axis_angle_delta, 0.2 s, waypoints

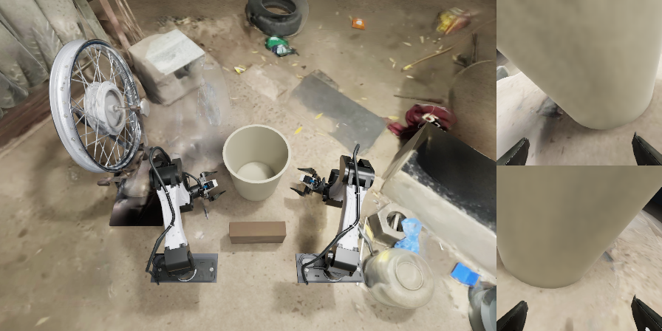R 410 -186 115, 49 84 -23, 85 -40 34, 91. L 394 174 116, 48 -85 -22, -84 -38 -38, 91. Camera -98 26 1213, 47 1 -88, 0 -100 -1

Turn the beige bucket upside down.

right position: -1.1 1.8 -1.2; rotation: 0.09 -0.45 0.89 5.5; gripper: 9.2
left position: 0.5 -1.0 -1.3; rotation: -0.35 -0.14 -0.93 4.4; gripper: 9.2
